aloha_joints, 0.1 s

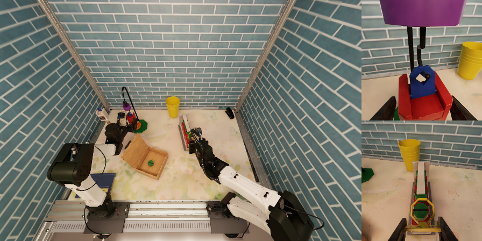R joints 38 64 32 11 25 10, 324 -143 191, 92 18 -34, 19 -98 -1, 43. L joints -1 104 42 55 11 0, 489 263 168, 97 -21 -10, -21 -98 1, 70. Camera -58 -60 801, 64 -1 -77, -1 -100 1
[-0.018, 1.809, 0.739, 0.966, 0.191, 0.008, 0.73, 0.666, 1.124, 0.551, 0.189, 0.436, 0.170, 0.45]

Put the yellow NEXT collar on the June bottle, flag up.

[-0.018, 1.809, 0.739, 0.966, 0.191, 0.008, 0.73, 0.661, 1.135, 0.550, 0.210, 0.423, 0.164, 0.39]
